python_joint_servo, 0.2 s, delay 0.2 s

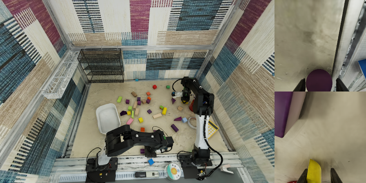R joints -4 140 121 -73 8 -75, 462 -363 19, -6 -13 -99, 94 -33 -1, 33. L joints -80 115 77 -67 -4 11, 63 13 20, 0 26 -97, -100 2 1, 44. Camera -119 76 889, 63 -2 -78, -4 -100 -1
right.servo_j([-0.069, 2.436, 2.118, -1.279, 0.138, -1.305])
right.gripper.move(0.033)
left.servo_j([-1.389, 2.000, 1.339, -1.165, -0.061, 0.193])
left.gripper.move(0.044)

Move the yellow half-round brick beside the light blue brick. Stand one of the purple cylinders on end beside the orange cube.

right.servo_j([-0.069, 2.436, 2.118, -1.283, 0.138, -1.305])
right.gripper.move(0.028)
left.gripper.move(0.039)
